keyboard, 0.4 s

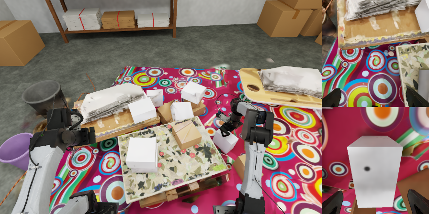R 416 868 585, 0 100 0, 81 0 59, 91. L -350 599 383, -10 82 56, 98 -1 18, 92. Camera 1026, -1 73 68, 100 2 0

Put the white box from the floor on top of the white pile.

R> d1 w1 L> r1
